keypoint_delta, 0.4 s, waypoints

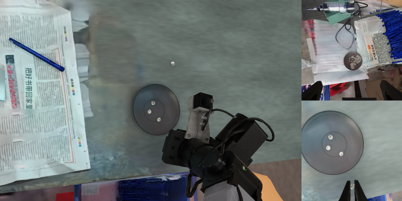R 344 663 22, 7 95 29, 98 -2 -17, 8. L -443 406 -7, 5 90 44, 99 0 -11, 92. Camera 715, 39 91 14, 92 -40 0

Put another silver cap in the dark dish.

R467518553511500497494501495 L500500500
